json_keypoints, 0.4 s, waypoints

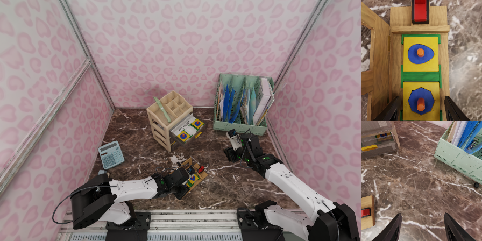R 301 -198 153, 67 24 -71, 40 -91 7, 63. L 153 51 35, 31 -39 -87, -78 -62 0, 61. Camera -117 55 887, 64 1 -77, 0 -100 -1
{"right": {"points": [220.9, -226.6, 237.3, 284.4, -159.9, 149.9, 317.6, -236.0, 155.5]}, "left": {"points": [116.3, 97.8, 139.4, 121.3, 25.6, 35.4, 185.1, 76.1, 35.2]}}

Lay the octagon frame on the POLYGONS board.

{"right": {"points": [220.8, -226.6, 237.3, 284.0, -159.6, 149.7, 317.5, -236.4, 155.4]}, "left": {"points": [115.9, 97.2, 130.4, 123.5, 23.9, 27.1, 186.5, 76.3, 27.1]}}
